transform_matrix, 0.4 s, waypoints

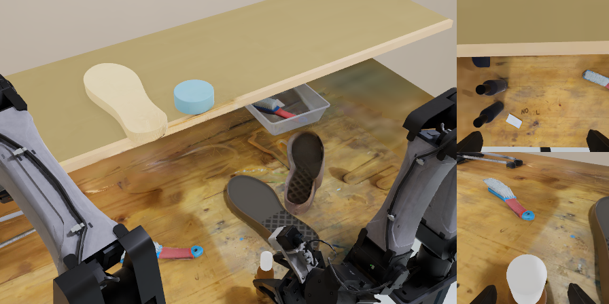R 124 -18 64, 86 35 -37, 38 -92 4, 64. L 272 360 310, 44 1 -90, 1 -100 -1, 92. Camera -364 356 854, 66 -39 -64, -51 -86 0
right matrix: 0.324 0.385 0.864 0.124 0.172 -0.922 0.346 -0.018 0.930 0.037 -0.365 0.064; gripper: 0.064
left matrix: 0.897 0.013 0.442 0.272 0.008 -1.000 0.013 0.360 0.442 -0.008 -0.897 0.310; gripper: 0.092

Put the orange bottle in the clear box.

right matrix: 0.353 0.408 0.842 0.128 0.148 -0.913 0.381 -0.011 0.924 -0.010 -0.382 0.057; gripper: 0.050
left matrix: 0.897 0.012 0.442 0.271 0.007 -1.000 0.013 0.360 0.442 -0.008 -0.897 0.311
